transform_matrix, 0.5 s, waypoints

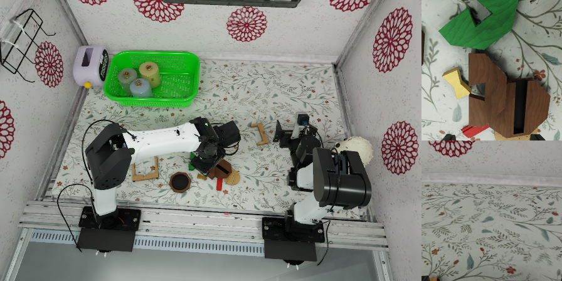R 355 -304 118, 98 6 -18, 7 -100 1, 93. L 189 -20 79, 7 -5 -100, 79 -61 9, 57. Camera -164 -44 912, 48 3 -88, 6 -100 0
right matrix: 0.174 0.065 0.983 0.355 0.021 -0.998 0.062 -0.304 0.984 0.010 -0.175 0.118; gripper: 0.093
left matrix: 0.614 0.786 0.069 0.189 0.789 -0.612 -0.053 -0.020 0.000 0.087 -0.996 0.079; gripper: 0.057

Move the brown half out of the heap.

left matrix: 0.623 0.781 -0.027 0.192 0.769 -0.619 -0.157 -0.022 -0.140 0.077 -0.987 0.072; gripper: 0.056
